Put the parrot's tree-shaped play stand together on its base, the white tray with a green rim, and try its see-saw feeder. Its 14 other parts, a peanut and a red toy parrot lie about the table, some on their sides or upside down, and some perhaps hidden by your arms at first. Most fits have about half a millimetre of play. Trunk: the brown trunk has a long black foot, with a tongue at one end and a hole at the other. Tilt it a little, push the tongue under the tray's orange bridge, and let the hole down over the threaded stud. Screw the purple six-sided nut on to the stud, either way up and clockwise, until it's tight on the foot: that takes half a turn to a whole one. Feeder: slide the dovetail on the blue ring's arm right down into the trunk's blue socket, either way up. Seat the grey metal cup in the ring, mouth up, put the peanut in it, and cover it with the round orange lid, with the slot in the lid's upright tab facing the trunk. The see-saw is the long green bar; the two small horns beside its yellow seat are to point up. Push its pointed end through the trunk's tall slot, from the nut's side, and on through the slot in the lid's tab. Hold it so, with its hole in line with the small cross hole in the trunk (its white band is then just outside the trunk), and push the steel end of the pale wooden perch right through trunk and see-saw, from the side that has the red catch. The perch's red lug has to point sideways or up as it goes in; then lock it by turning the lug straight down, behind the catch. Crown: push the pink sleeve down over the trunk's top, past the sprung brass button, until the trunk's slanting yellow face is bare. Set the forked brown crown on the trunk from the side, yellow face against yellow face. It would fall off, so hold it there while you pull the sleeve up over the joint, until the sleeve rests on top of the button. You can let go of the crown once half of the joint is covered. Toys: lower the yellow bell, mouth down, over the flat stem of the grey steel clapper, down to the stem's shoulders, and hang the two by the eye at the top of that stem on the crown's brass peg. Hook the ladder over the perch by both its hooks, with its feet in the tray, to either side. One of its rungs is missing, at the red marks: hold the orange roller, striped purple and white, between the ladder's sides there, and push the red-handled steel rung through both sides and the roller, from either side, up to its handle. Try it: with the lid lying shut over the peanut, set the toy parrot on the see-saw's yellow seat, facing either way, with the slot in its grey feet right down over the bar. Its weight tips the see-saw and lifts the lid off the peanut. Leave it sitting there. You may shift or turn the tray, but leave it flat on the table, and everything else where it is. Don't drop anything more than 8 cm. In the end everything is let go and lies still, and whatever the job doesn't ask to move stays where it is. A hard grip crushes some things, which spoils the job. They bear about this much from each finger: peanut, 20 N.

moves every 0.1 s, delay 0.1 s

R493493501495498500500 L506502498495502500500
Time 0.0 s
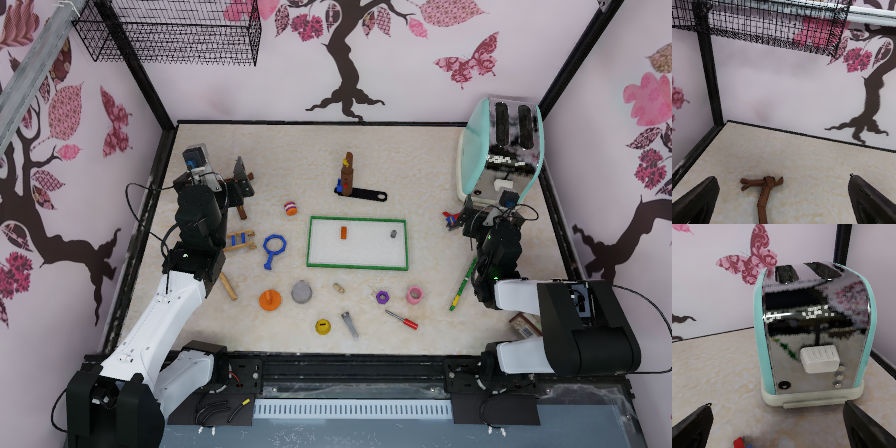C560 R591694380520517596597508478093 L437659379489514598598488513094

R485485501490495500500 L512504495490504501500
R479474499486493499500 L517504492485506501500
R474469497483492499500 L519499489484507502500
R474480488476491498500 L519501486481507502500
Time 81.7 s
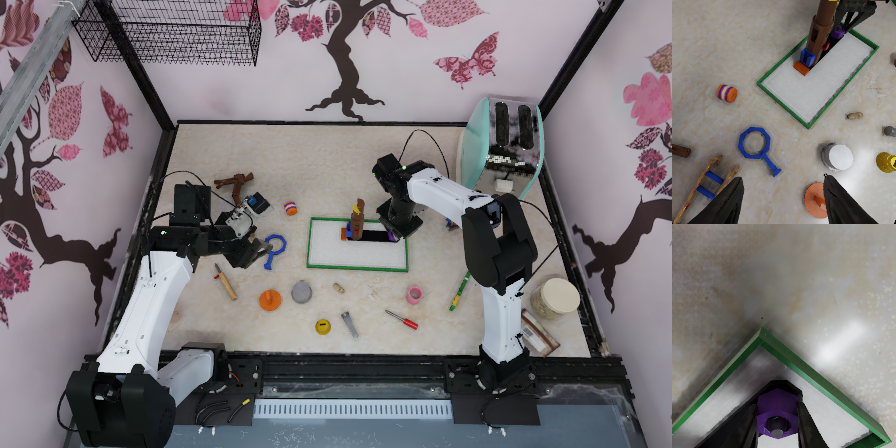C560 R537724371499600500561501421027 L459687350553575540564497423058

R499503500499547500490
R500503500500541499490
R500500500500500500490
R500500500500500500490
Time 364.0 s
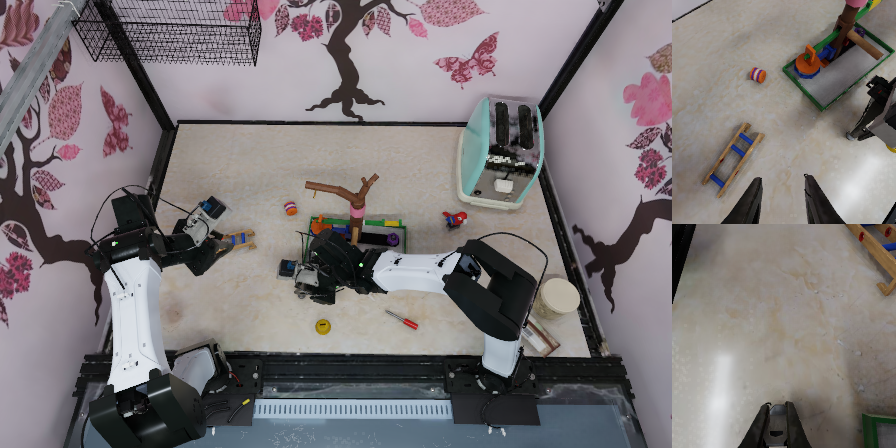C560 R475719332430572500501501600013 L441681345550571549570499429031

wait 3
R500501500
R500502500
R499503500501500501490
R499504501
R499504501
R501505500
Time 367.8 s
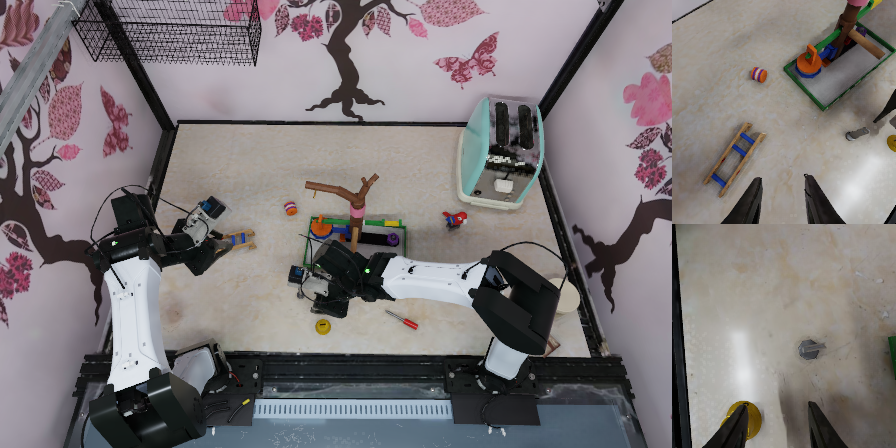C560 R487718323449586500520512597047 L440681345550571549570499429031

R525484487499524479500
R513481487500524485500
R504479487501524491500
R501482492501519495500
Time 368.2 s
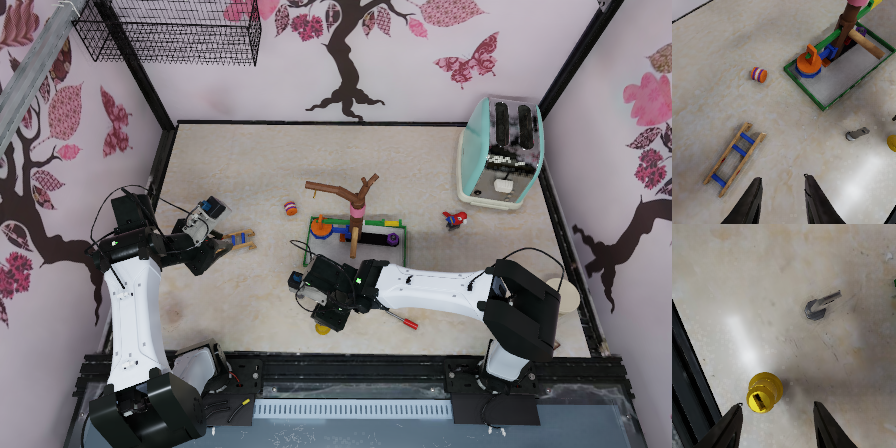C560 R491716317465594505540510591051 L440681345550571549570499429031

R504488493502518495500
R507493494502517494500
R507496493502514494500
R505498495502511495500
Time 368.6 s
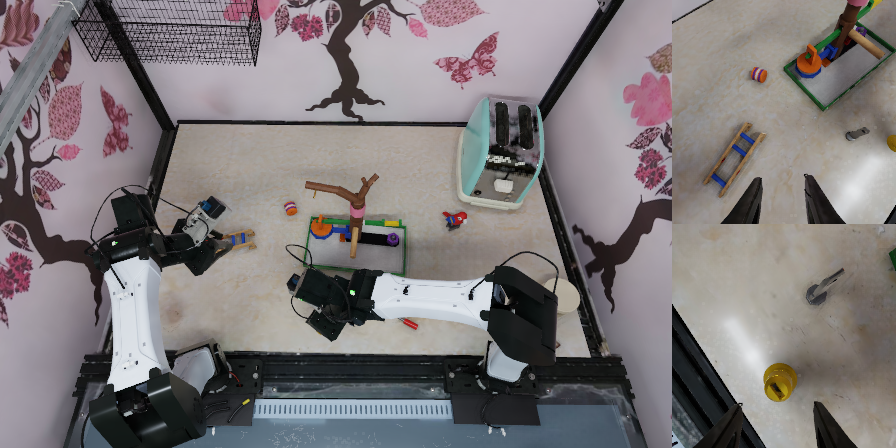C560 R491714313471595510553507585051 L440681345550571549570499429031

R505500499502509495500
R504503501503508495500
R503503500503507496500
R502502500503506496500
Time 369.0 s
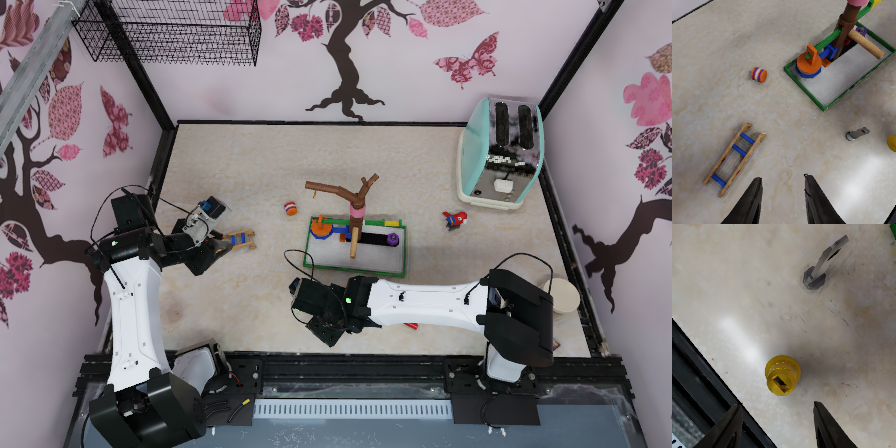C560 R493716311476596512559505581051 L440681345550571549570499429031

R503502500503506497500
R502500501503505497500
R502498502503504498500
R502497502503502498500
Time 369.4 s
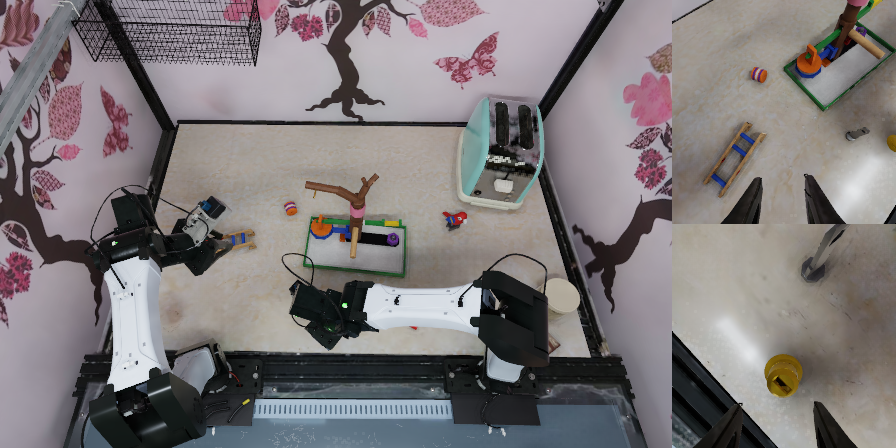C560 R493718310478597514562503578051 L440681345550571549570499429031

R502496503502502498500
R502496502502502498500
R502496502502501498500
R501496502
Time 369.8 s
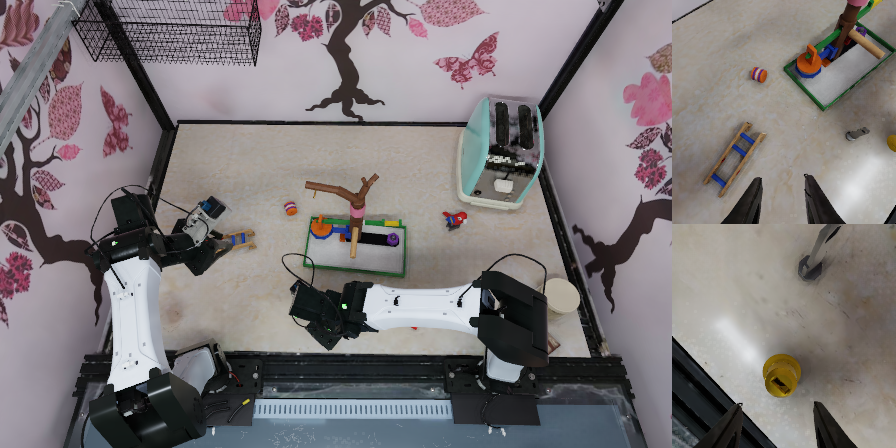C560 R493718310479597515563502578051 L440681345550571549570499429031

R500497501
R500498501
hold
hold
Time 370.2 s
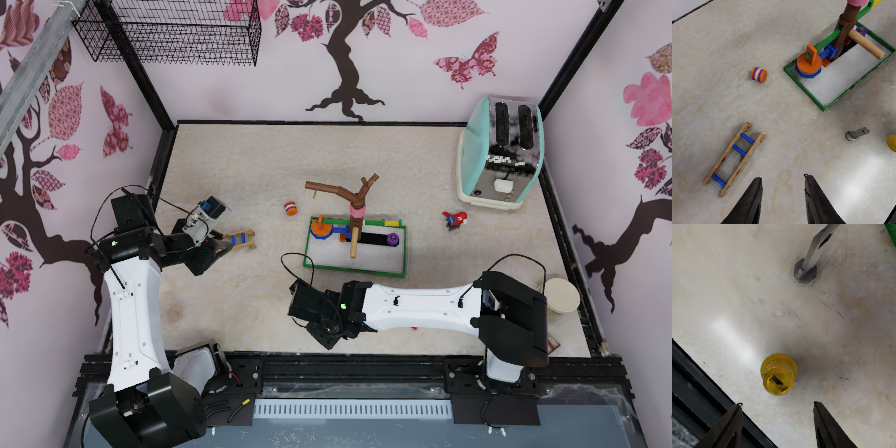C560 R493717311480597516563500577051 L440681345550571549570499429031

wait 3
R498504501500501501500
R497509501
R495514502500502501500
R495517503
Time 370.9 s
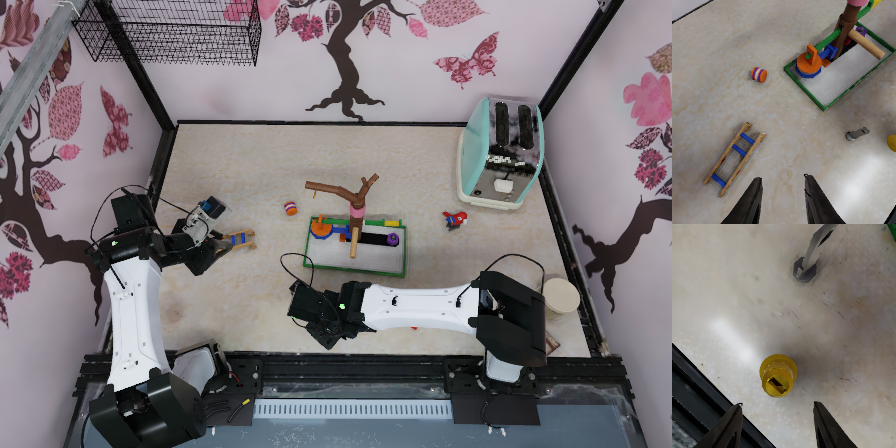C560 R493718311481597516564500577051 L440681345550571549570499429031

R496517503
R497515503
R499514503
R501514502
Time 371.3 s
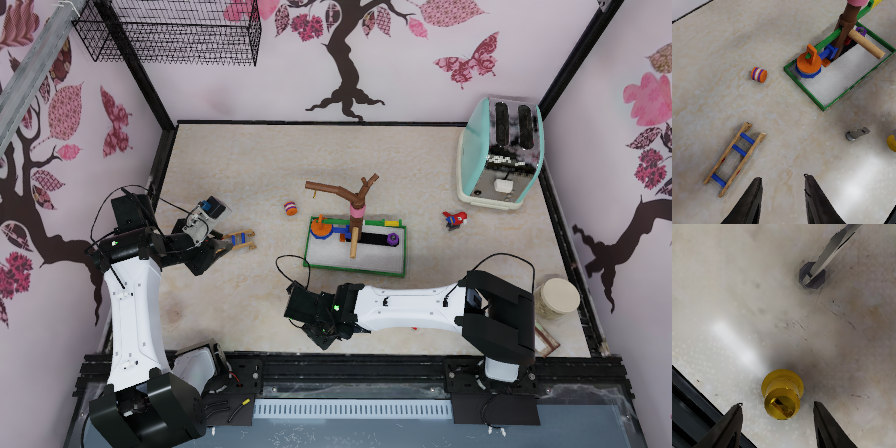C560 R491722312480597516564500577051 L440681345550571549570499429031

R503512502
R503512502
R503513503
R503512503
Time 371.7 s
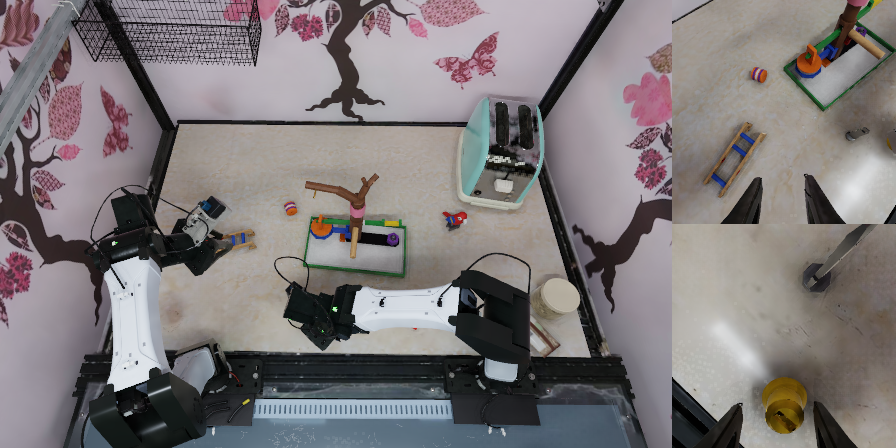C560 R490724312479596516564501577051 L440681345550571549570499429031

R505510502
R505508502
R505506502
R506506502
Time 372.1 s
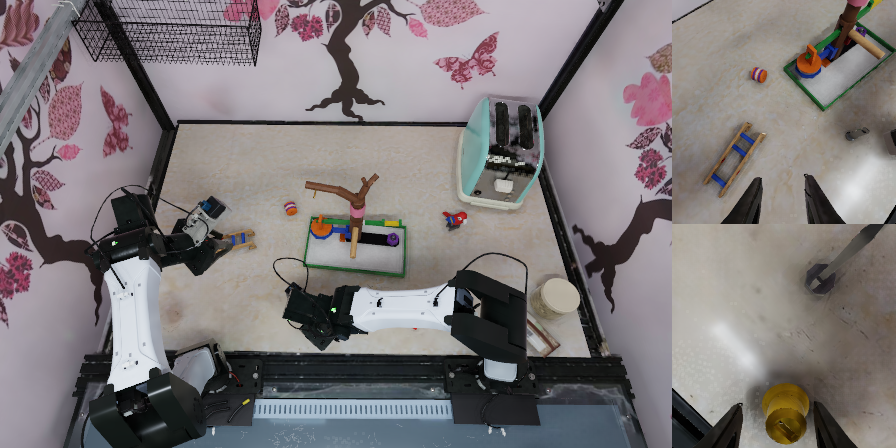C560 R489725312479596517564501577051 L440681345550571549570499429031

R506506501
R505505501
R502502501
hold
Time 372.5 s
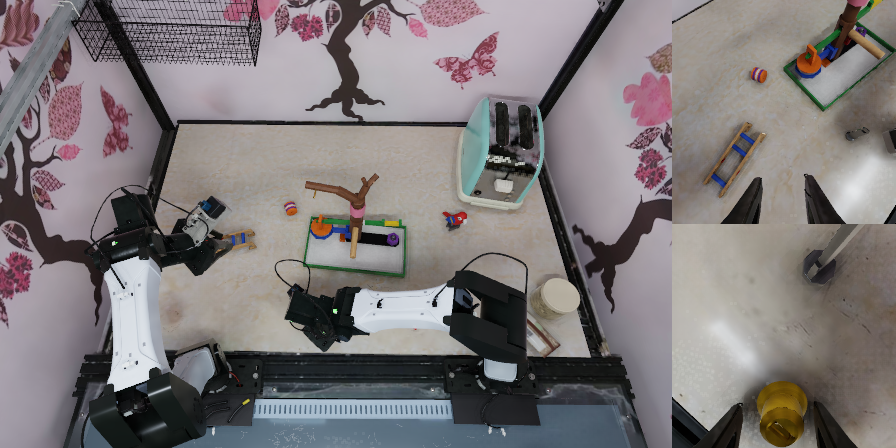C560 R491727312480597516564500577051 L440681345550571549570499429031

hold
hold
R501500501500501500460
R501500501500501500460
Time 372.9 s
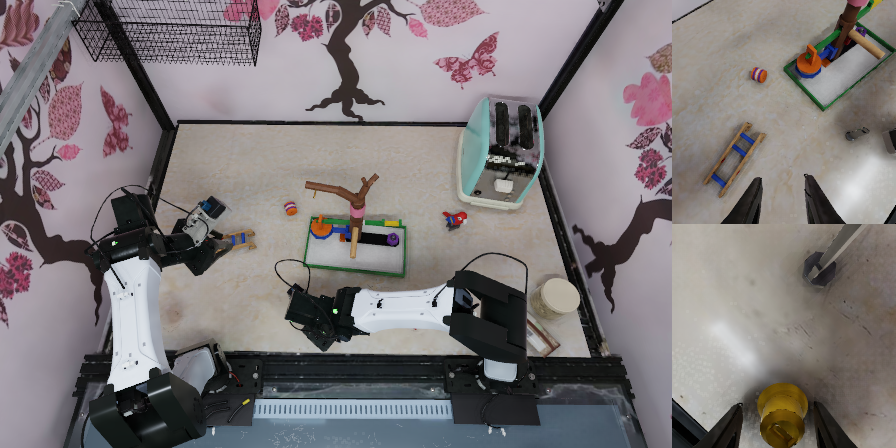C560 R491727312480597516564500576045 L440681345550571549570499429031

R501500500500501500460
R501501499500501500474
R501501499500501499474
R501501500500501499474
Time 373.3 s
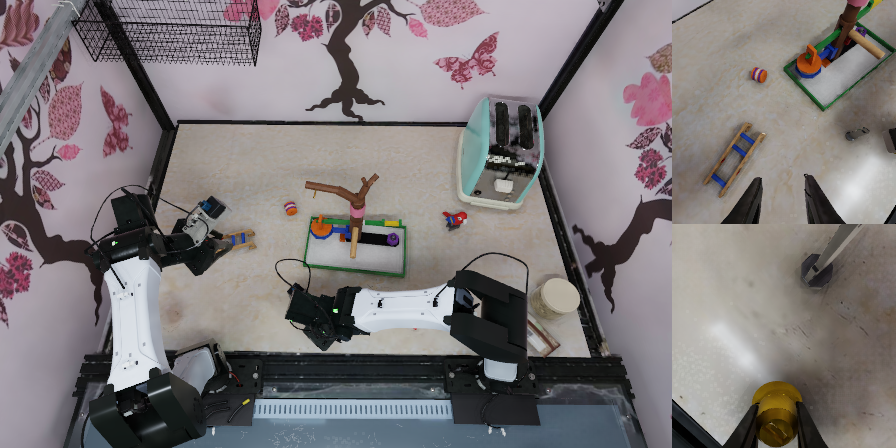C560 R491727312480596517565500576027 L440681345550571549570499429031

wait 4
R500495500500500500490
R499490500500499500490
R498484501500496500490
R497479502500494499490
R495475505500489499490
R491472506500485499490
R490473507499480498490
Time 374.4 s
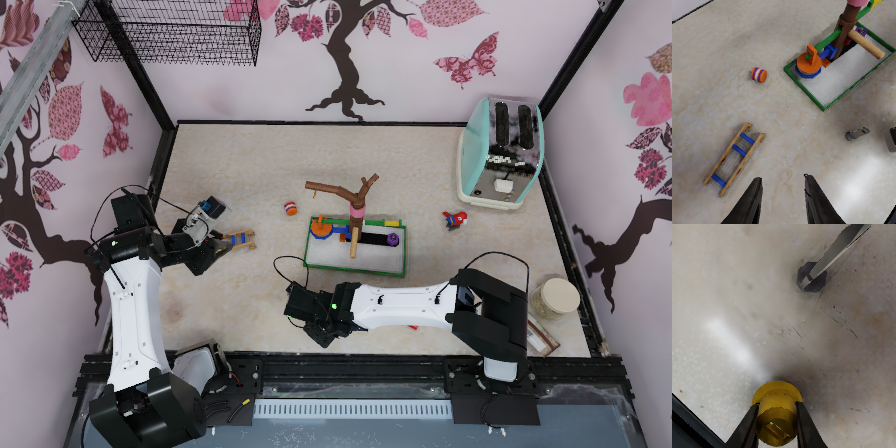C560 R491724314481597516561498579026 L440681345550571549570499429031

R491475506498476497490
R492480506497473496490
R494486505497470494490
R495489504497469494490
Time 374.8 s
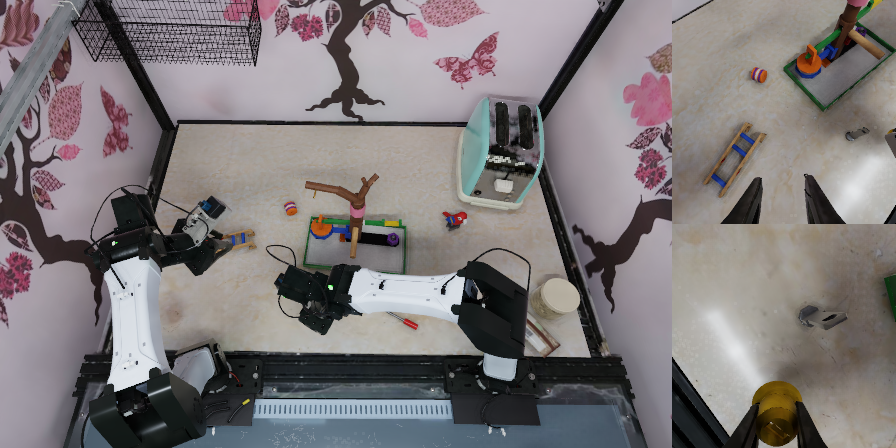C560 R487716318479597513545497589026 L440681345550571549570499429031

R495489504496468495490
R494487504496468496490
R493486504496467497490
R493486504496467498490
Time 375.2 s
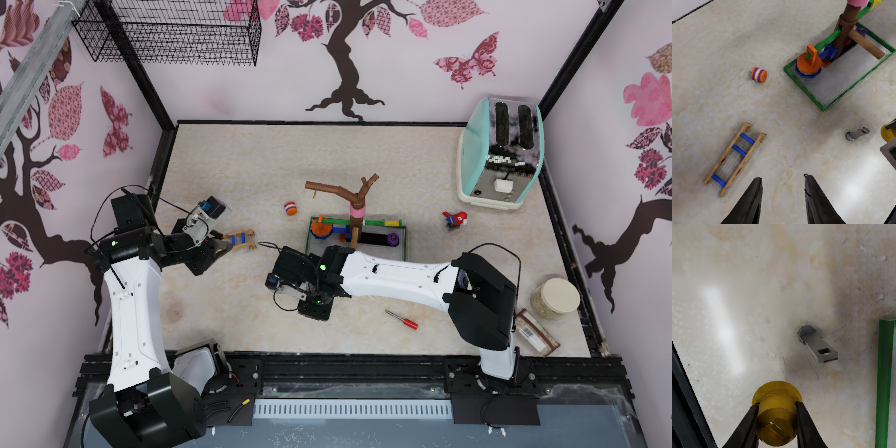C560 R485713323481598507519497598026 L440681345550571549570499429031

R493487503496467499490
R493486503496467500490
R492487503496467501490
R490487503496468503490
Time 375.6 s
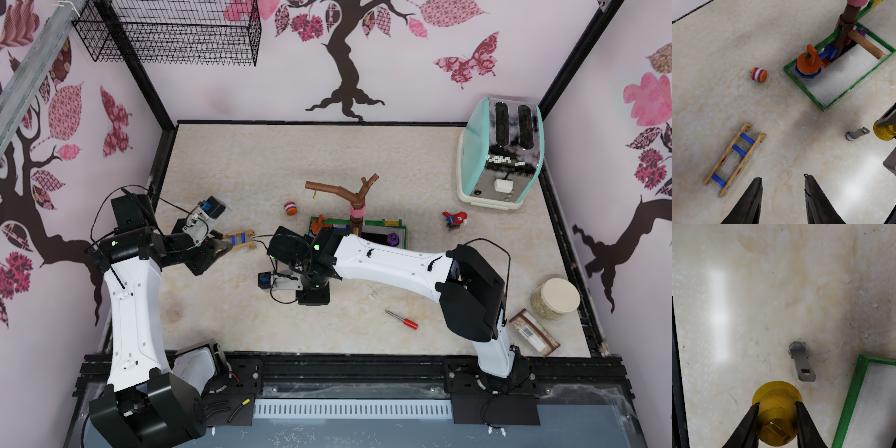C560 R482710327480598501490497599026 L440681345550571549570499429031

R490488502496471503490
R492491499496476503490
R493494498496477503490
R495496497496478502490
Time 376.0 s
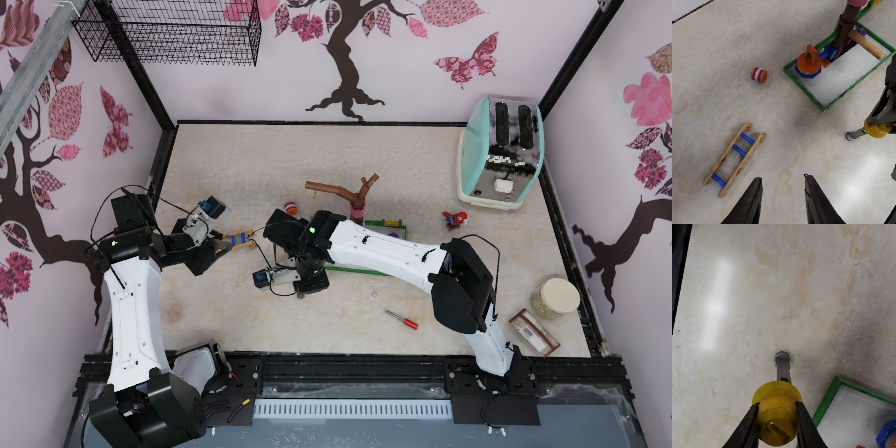C560 R479707331478597496467496594026 L440681345550571549570499429031

R495497497496482502490
R495499497496485502490
R496501495495486502490
R496503496495487502490
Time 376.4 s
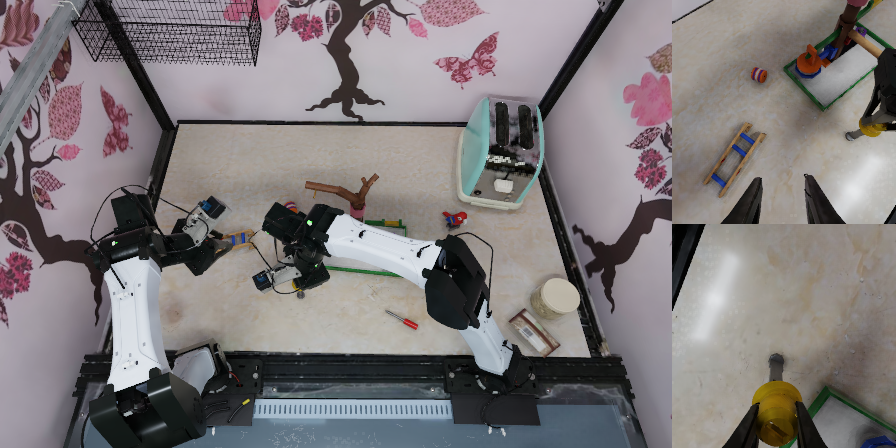C560 R478707333478597493453496588026 L440681345550571549570499429031

R496503496496489502490
R497501495496492502490
R497498493496494502490
R496497493496496502490
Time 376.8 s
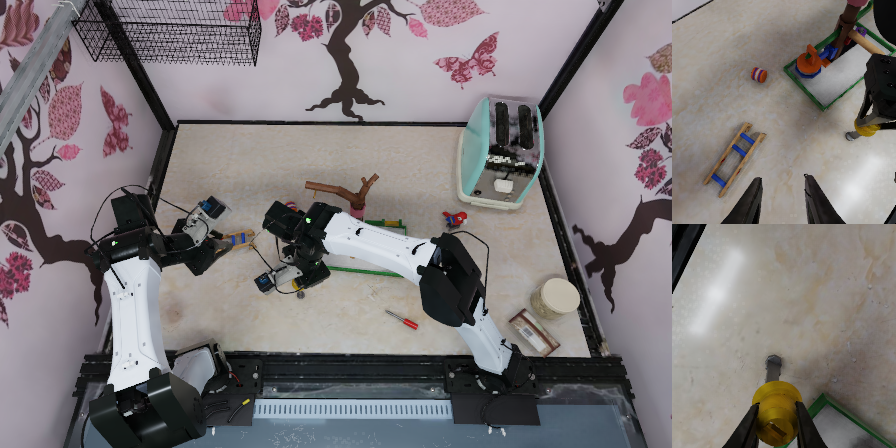C560 R477709334478597490446496584026 L440681345550571549570499429031

R496497493496497502490
R497497493496497502490
R497497494496498502490
R497497495496498501490
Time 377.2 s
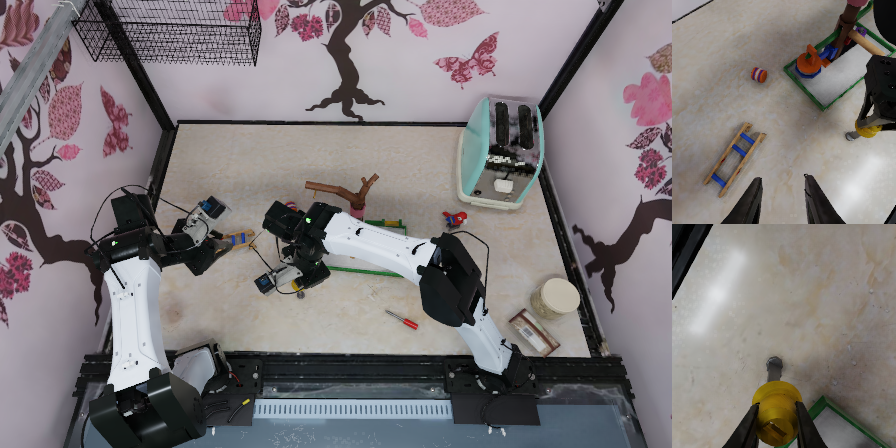C560 R477709333478597490444496583026 L440681345550571549570499429031

R498498496
R500499497
R502500498
R502500499
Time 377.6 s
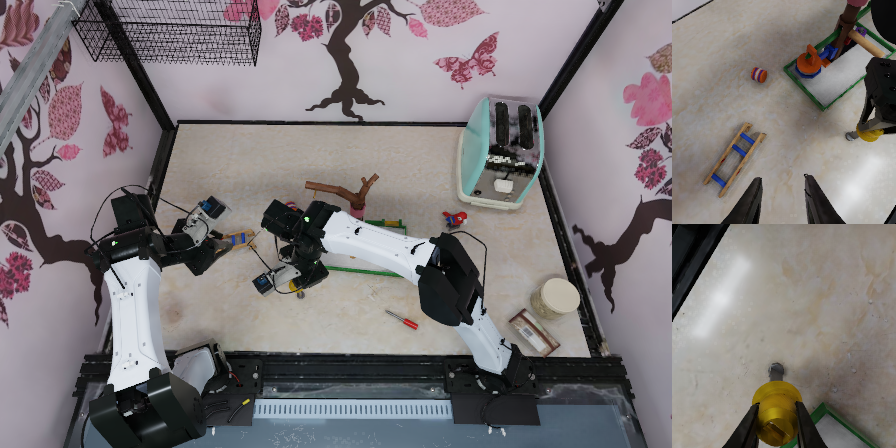C560 R476708332476596486443498582026 L440681345550571549570499429031

hold
hold
hold
hold
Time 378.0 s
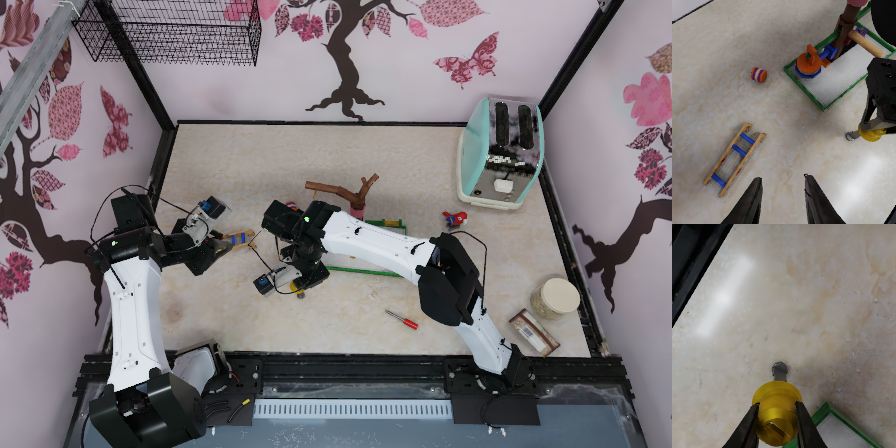C560 R476708332477596485443499582026 L440681345550571549570499429031

R500500501501497501490
R501501501501494501490
R501501501502492501490
R501501501502491501490
R501501500501493500490
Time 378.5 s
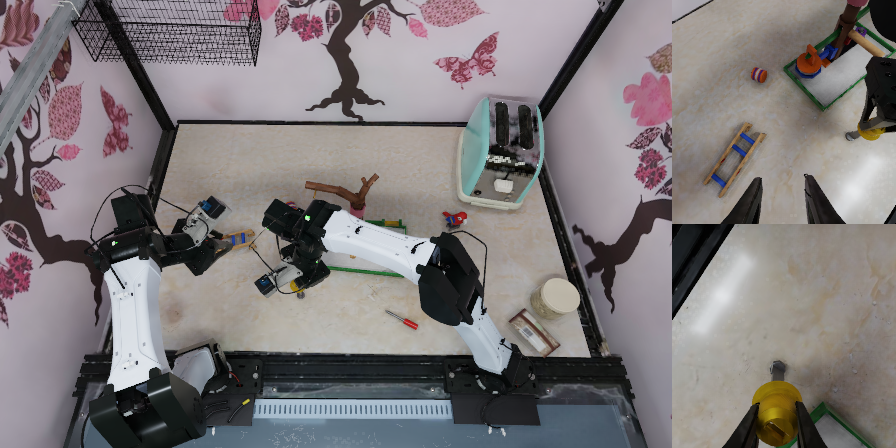C560 R477708332477596486439497579026 L440681345550571549570499429031

R501501500501495500490
hold
hold
hold
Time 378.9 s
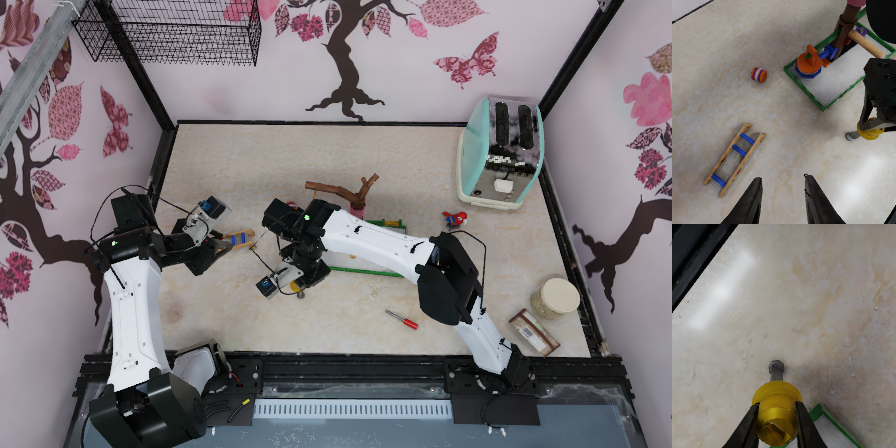C560 R477708332477596485435496576026 L440681345550571549570499429031

hold
R501503499
R500506500
R501509500
R501512499
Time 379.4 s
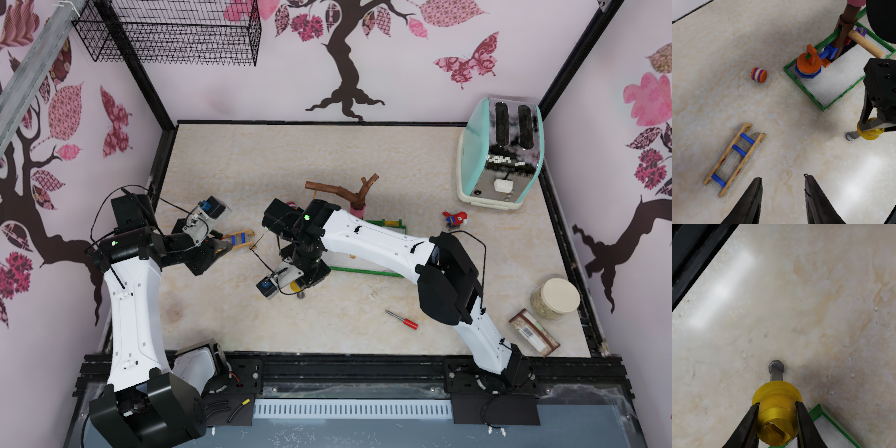C560 R477708332477596485435496576026 L440681345550571549570499429031

R501515499
R501515500
R499510500
R499511500500499500490
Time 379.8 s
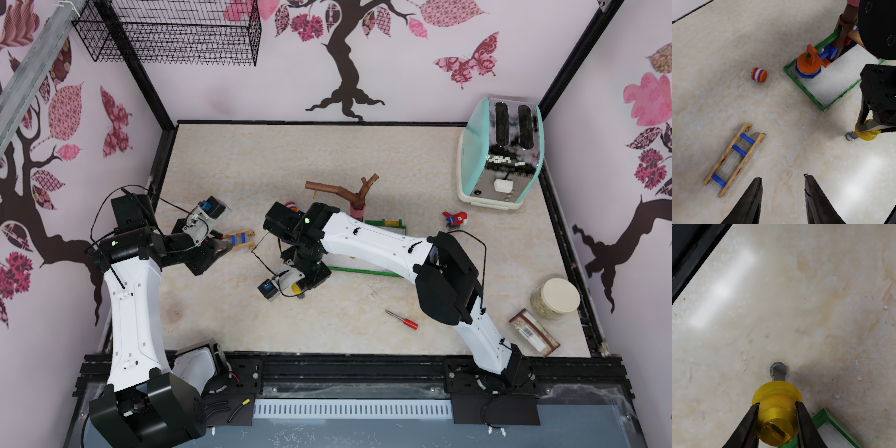C560 R477711332478596485435497576026 L440681345550571549570499429031

R499511500
R500511499
R501510499
R501508499
